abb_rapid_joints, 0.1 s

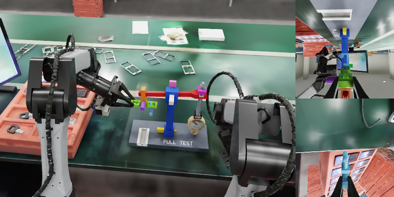R joints -3 87 48 -53 30 -19, 223 -297 65, -6 -50 -87, 29 -84 46, 9. L joints 3 119 97 -74 59 -82, 387 79 161, -1 -86 -51, 100 -1 0, 24. Camera -262 -45 730, 76 8 -64, 10 -99 0
T_ROB_R: MoveAbsJ [-3.3,87.4,48.3,-53.0,30.1,-18.6], vmax, fine, tool0;
T_ROB_R: g_MoveTo 9.3;
T_ROB_L: MoveAbsJ [3.1,119.5,96.6,-74.4,59.1,-81.6], vmax, fine, tool0;
T_ROB_L: g_MoveTo 23.9;

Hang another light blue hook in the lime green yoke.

T_ROB_R: MoveAbsJ [5.0,83.3,41.2,-43.0,41.7,-18.9], vmax, fine, tool0;
T_ROB_R: g_MoveTo 0.0;
T_ROB_L: g_MoveTo 0.0;
